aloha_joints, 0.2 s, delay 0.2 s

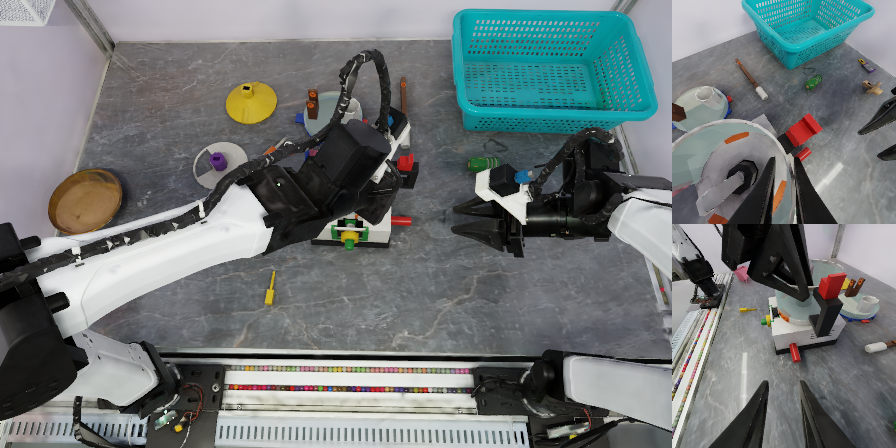R joints -5 82 44 -45 -63 -78, 247 -178 122, 16 88 -44, 98 -21 -7, 30. L joints -52 95 69 -16 -8 -11, 304 -54 153, 55 -49 -68, -63 -77 5, 19. Camera 5 -2 693, 38 3 -92, 1 -100 -3
[-0.913, 1.664, 1.196, -0.272, -0.146, -0.195, 0.20, -0.093, 1.426, 0.759, -0.781, -1.106, -1.353, 0.32]

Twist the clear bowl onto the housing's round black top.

[-0.917, 1.531, 1.237, -0.516, -0.124, -0.225, 0.21, -0.093, 1.426, 0.759, -0.781, -1.106, -1.353, 0.32]
